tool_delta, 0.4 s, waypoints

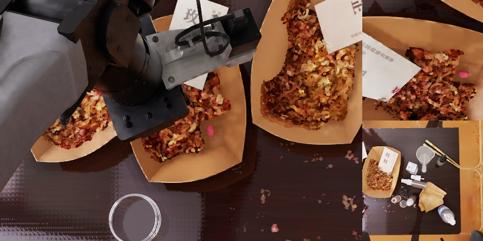R 216 433 90, 1 88 47, 100 1 -3, 92. L -200 703 181, 0 100 1, 37 1 -93, 26. Camera 752, -24 95 21, 97 25 0

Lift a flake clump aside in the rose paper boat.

R500500500 L497503516498498501498
